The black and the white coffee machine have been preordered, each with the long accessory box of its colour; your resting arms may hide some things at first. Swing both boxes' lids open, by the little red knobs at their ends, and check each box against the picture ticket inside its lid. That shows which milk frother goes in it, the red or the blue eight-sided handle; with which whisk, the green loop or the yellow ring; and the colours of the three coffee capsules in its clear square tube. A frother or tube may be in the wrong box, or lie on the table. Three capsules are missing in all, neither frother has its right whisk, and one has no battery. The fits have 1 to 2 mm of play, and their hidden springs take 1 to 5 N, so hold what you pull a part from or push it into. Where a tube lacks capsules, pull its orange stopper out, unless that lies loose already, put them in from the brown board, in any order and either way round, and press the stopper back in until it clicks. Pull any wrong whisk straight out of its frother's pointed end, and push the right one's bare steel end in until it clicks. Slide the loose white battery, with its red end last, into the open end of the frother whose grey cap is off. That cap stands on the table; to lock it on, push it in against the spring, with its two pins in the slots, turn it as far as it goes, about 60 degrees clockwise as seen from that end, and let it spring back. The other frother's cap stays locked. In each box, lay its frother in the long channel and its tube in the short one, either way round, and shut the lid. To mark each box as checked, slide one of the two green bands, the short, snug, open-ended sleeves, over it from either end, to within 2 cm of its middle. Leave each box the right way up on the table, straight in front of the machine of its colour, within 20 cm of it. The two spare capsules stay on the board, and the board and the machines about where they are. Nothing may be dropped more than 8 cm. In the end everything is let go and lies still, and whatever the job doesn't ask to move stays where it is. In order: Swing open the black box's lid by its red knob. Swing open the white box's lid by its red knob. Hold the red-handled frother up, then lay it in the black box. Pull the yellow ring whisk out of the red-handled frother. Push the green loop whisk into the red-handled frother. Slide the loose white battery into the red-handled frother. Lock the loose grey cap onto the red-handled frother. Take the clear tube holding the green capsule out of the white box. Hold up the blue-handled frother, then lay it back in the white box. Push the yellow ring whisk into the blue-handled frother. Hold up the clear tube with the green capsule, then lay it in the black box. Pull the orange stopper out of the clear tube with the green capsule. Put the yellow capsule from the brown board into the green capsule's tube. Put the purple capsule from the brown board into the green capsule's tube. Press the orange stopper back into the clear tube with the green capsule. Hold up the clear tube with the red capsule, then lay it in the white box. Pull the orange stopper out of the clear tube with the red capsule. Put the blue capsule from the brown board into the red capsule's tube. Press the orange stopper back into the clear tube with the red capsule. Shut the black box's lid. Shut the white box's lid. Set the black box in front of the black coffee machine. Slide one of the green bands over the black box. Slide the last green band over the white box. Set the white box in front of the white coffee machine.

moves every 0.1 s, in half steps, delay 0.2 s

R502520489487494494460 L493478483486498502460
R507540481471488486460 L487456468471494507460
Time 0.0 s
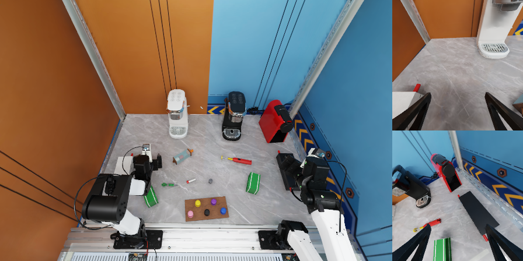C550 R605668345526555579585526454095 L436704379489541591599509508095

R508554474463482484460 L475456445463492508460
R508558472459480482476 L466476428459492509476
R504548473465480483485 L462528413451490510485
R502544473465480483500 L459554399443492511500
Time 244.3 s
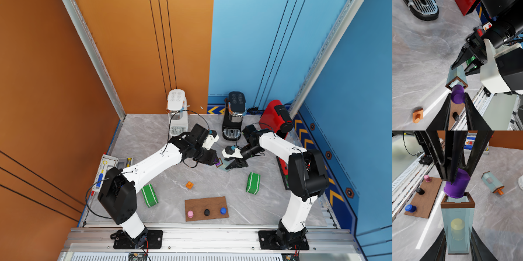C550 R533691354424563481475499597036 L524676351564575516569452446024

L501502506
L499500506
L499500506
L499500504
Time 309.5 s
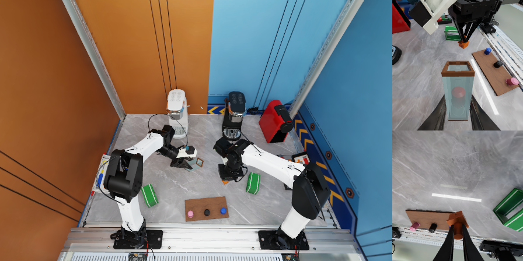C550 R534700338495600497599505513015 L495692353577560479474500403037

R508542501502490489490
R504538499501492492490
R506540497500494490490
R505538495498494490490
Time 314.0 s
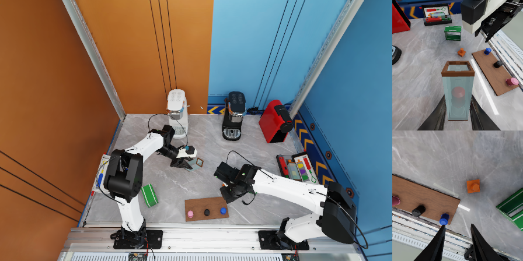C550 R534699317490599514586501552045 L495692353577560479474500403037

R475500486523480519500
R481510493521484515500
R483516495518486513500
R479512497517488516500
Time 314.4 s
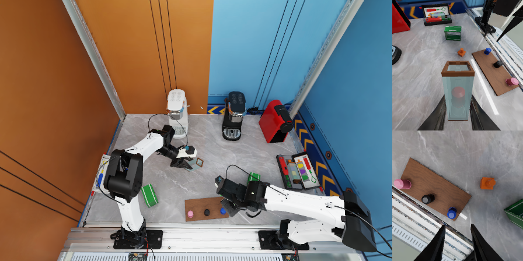C550 R532700310482596522578500563045 L495692353577560479474500403037

R478504502515490516500
R478500503513492516500
R480498501512490514500
R482500501512490514500
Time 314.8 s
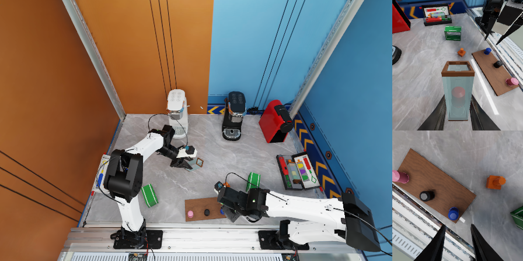C550 R531704308479595525574499567045 L495692353577560479474500403037

R482502499512490514500
R484498503510494513500
R485492506510496513500
R483488509508498511500
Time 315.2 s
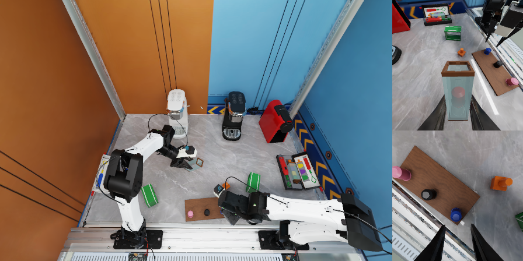C550 R531706307477594526572498570045 L495692353577560479474500403037

R487488508508498511500
R489490508506498509500
R489490508506498509500
R491492506505498507500
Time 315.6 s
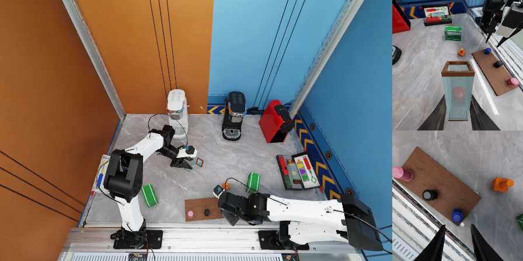C550 R530706307475593528572499570045 L495692353577560479474500403037

R493494505503498506500
R496498503
hold
hold
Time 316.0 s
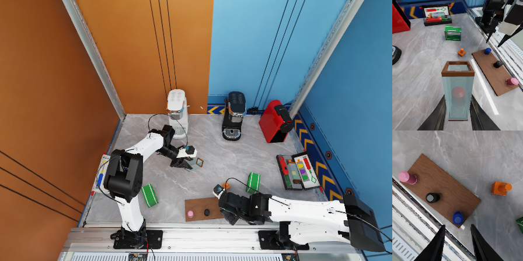C550 R529705307472591529571499570045 L495692353577560479474500403037

hold
hold
R500512500
R496522503
R496530503
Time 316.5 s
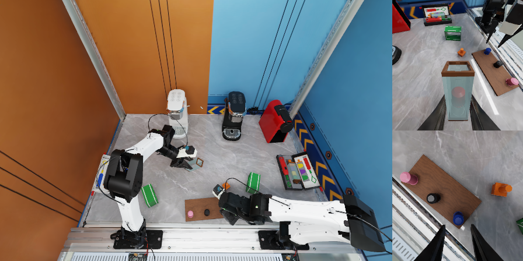C550 R529705307471591529571499571045 L495692353577560479474500403037

R494530501
R494528501
R494518501
R494516501
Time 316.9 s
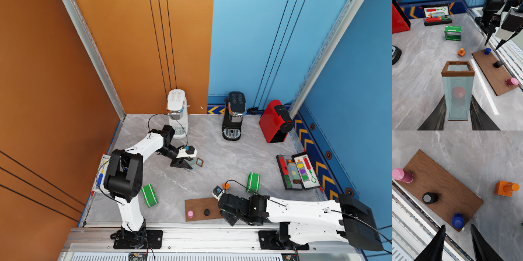C550 R529709307472591529570499571045 L495692353577560479474500403037

R496516501
R498522500
R498524500
R498518500
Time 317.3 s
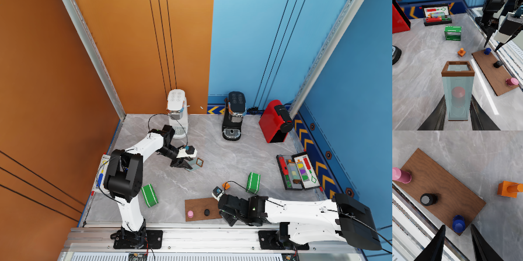C550 R529711308471591529570500571045 L495692353577560479474500403037

R496510501
R498506500
R498506500
R500506500
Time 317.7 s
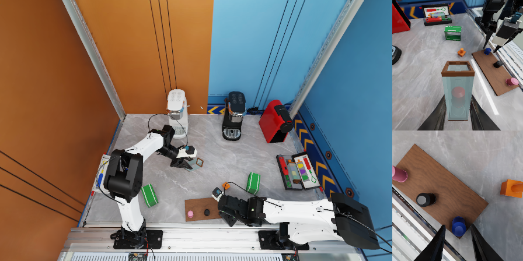C550 R528712308471591529570500571045 L495692353577560479474500403037

R500506500
R502506500
hold
hold
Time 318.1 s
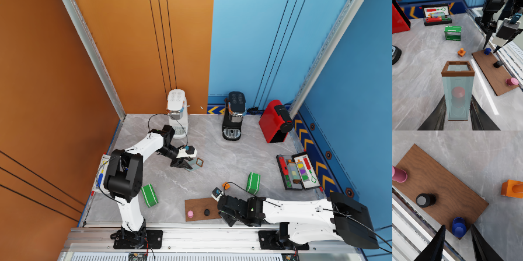C550 R529713308472591529570499571045 L495692353577560479474500403037

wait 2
R500496498
R500492498
R500492500
R500492500
R500492500
R500492500
R500492500
R498492500
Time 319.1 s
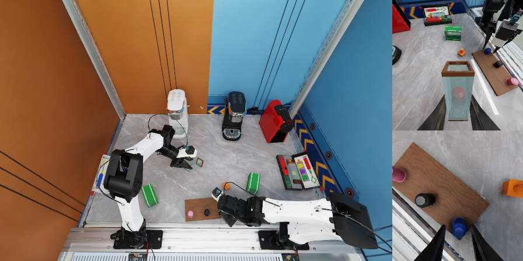C550 R529713308472592529571500571045 L495692353577560479474500403037

R496492501
R494490501
R494492501
R496496501
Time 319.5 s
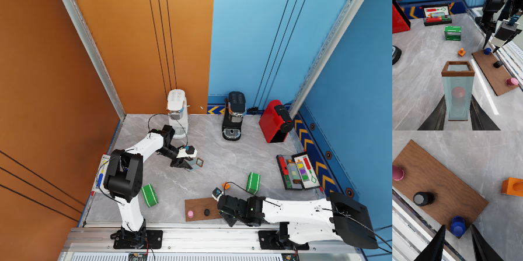C550 R529713308472592528571499571045 L495692353577560479474500403037

hold
hold
hold
R500500500502500500460
R500500500502500500460
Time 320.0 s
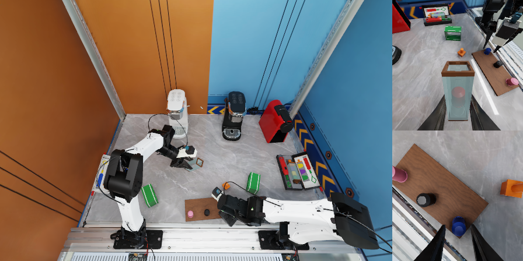C550 R529712308472592529571500571045 L495692353577560479474500403037

R500500500502500500476
R500500502500502500478
R500500502500502500478
R500500502502502500478
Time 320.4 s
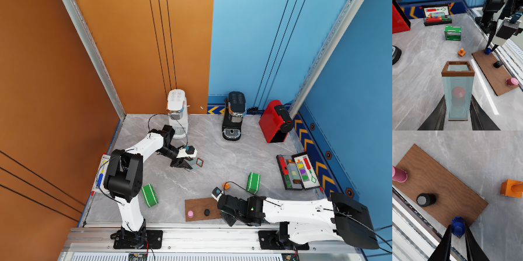C550 R529712308472591529571499571023 L495692353577560479474500403037

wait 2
R500470502
R500438502
R494400515497502507490
R494380527493504509490
R492392554486506512490
